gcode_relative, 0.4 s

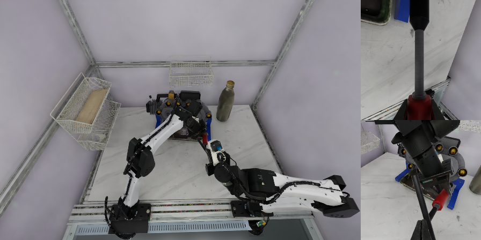R 178 -66 308, 88 35 -32, 39 -92 7, 0. L 330 -86 206, 2 -60 -80, 16 -79 59, 24. Camera -118 58 881, 64 -1 -77, -2 -100 0

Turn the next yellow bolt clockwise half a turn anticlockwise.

T1 G91 G1 X-2.8 Y14.1 Z-14.7 A-0.2 B-1.1 C-0.1 S0.0
T2 G91 G1 X-2.8 Y19.3 Z-20.1 A2.8 B2.3 C0.1 S0.0
